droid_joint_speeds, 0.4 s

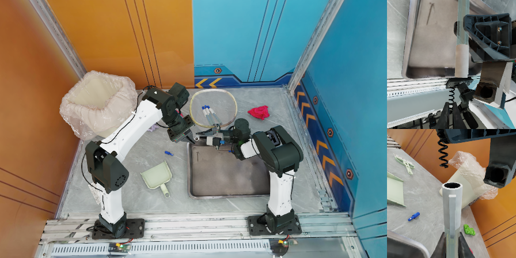R joints 19 117 46 71 -66 -44, 343 -22 149, 8 100 -1, 72 -5 69, 14. L joints -35 112 114 -82 31 -60, 275 4 225, -18 -50 -85, 42 -82 39, 5. Camera -120 -8 912, 55 1 -84, -2 -100 -2

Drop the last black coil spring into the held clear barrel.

[0.00, 0.00, 0.00, 0.00, 0.01, 0.00, 1.00, -0.01, 0.00, 0.01, 0.00, -0.01, 0.01, 1.00]
